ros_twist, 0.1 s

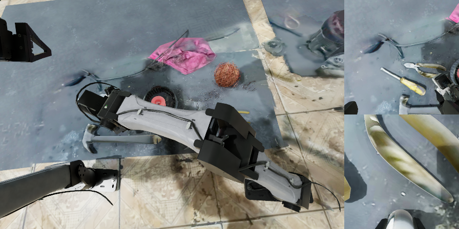R 216 194 19, 28 18 -94, 56 -83 1, 27. L 275 351 305, 47 -1 -88, 1 -100 2, 92. Camera 41 2 569, 34 6 -94, 5 -100 -4

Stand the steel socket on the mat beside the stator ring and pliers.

right_twist: {linear: {x: 0.005, y: -0.003, z: 0.003}, angular: {x: 0.00, y: 0.00, z: 0.00}}
right_gripper: {position: 0.021}
left_twist: {linear: {x: 0.000, y: 0.000, z: 0.000}, angular: {x: 0.00, y: 0.00, z: 0.00}}
left_gripper: {position: 0.092}
